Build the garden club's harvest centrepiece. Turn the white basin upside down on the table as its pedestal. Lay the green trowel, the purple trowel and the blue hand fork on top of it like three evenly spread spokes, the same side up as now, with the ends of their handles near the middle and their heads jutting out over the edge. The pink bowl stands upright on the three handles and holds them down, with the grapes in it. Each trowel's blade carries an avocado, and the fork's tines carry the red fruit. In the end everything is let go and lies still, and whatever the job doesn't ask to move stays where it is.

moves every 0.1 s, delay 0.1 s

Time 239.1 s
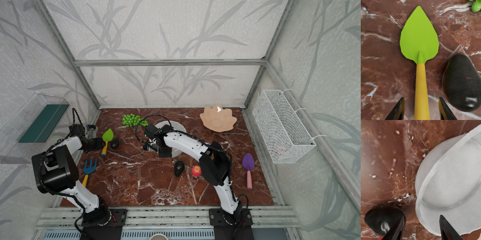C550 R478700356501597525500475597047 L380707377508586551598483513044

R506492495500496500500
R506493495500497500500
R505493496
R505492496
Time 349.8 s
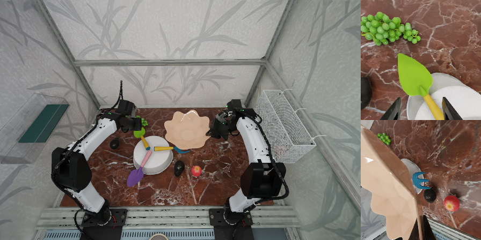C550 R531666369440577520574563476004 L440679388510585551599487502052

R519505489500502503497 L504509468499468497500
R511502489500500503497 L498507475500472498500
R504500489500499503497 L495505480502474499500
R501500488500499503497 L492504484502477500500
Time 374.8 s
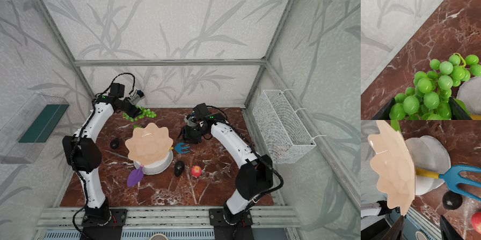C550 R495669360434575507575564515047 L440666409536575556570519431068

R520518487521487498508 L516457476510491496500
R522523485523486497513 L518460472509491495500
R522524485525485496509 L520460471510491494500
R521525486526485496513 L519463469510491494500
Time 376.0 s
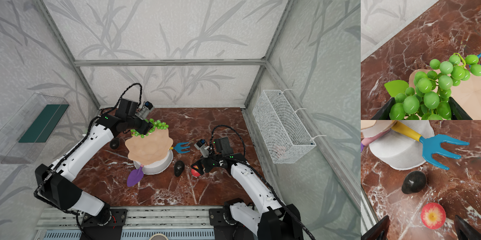C550 R516691339437572529564527572085 L459658375533572561580512442068

R504516496517488498500 L502487488508490493500
R501514497515489499500 L500488492508491493500
R501516495513490499500 L501489492508492493500
R500514494510492500500 L501489492508493493500
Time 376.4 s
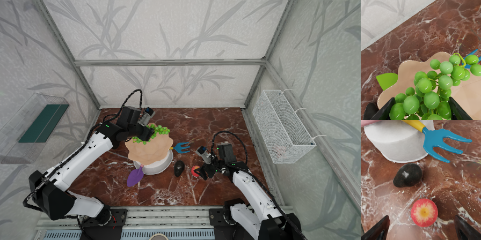C550 R518697337437569535558512581085 L461660368532572562584509446068

R499511496508493501500 L500486496508494494500
R498509496507494501500 L500485498508494494500
R498510496506494501500 L500485499508494494500
R498510495505494501500 L500488498508494495500
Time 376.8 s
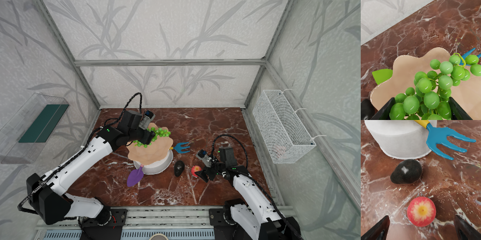C550 R519699336436568537554504584085 L461662366531572563586508449068

R498511495505495501500 L500489497507495495500
R498511495504495501500 L500488498508495495500
R498509496503496502500 L499485501508495495500
R497507497502497502500 L499484503508496495500
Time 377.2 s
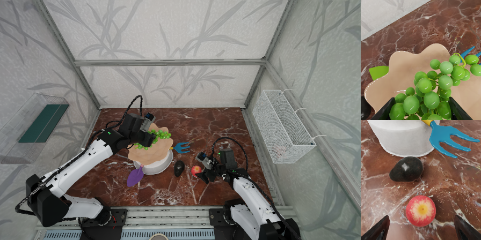C550 R520701335436566539552500586085 L462664363530572563587507451068

R497505497501497502500 L499482504508496495500
R497506496500497502500 L499482504508497495500
R497506495499497502500 L498483504508497496500
R497506495499498502500 L498483504508497496500
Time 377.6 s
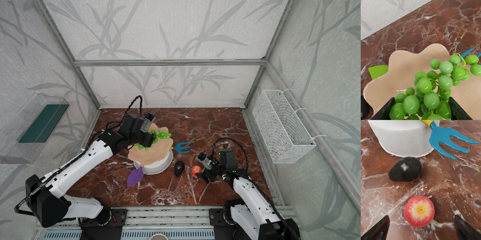C550 R520701335436566540551498586085 L462664363530571564587506452068

R497506496499498502500 L499484503507498496500
R498504497 L500489503505499497500
R499502499 L501496502
hold
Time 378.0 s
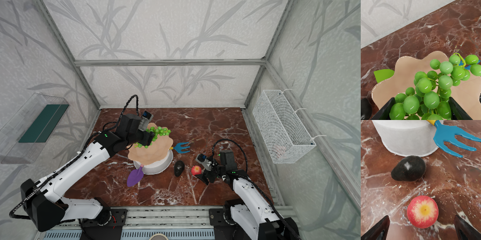C550 R519702334434565538549499587085 L462659364531566569589506454068

L500503500
hold
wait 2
L500506499
L500511498
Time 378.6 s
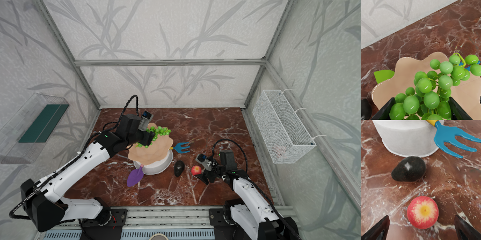C550 R519702334434564538549499587085 L462660364531565569589506454068

L499517498
L500516498
L500509499
L501504500502500498500
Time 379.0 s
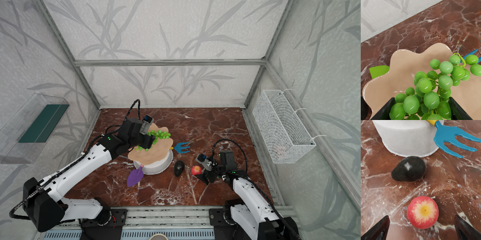C550 R519702334434564538549499587085 L461667363530568567588507454068

L501501500502500497500
L501502500502500498500
L501503499
L501504500
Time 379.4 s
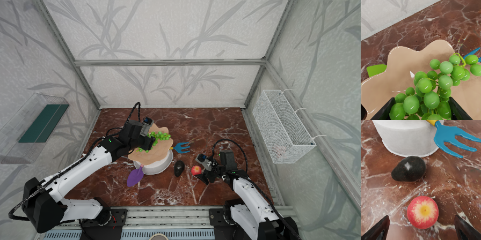C550 R519702334434564538549499587085 L461669363530567568589506454068

L501504500
L501503500
hold
L501498500
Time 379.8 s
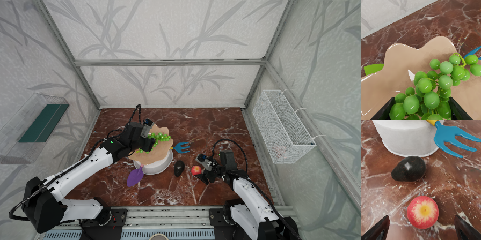C550 R519702334434564538549499587085 L461672363531567568589506454068

L500497500
L500497500
L500497499
L500497499
L500497499
hold
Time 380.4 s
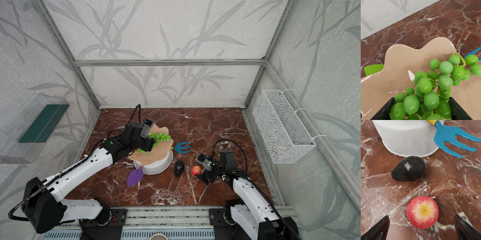C550 R519702334434564538549499587085 L461671363531566568589506454068

hold
hold
hold
L500500500500500499527
L500500500500500499526
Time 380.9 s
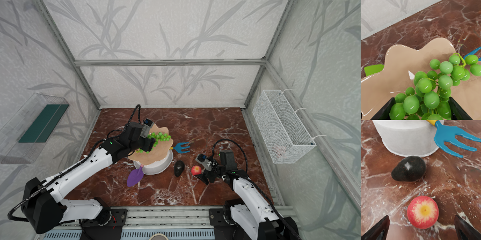C550 R519702334434564538549499587085 L461671363531566569589506454073

L500501500500500500517
L500503500
L500504499
L500504499
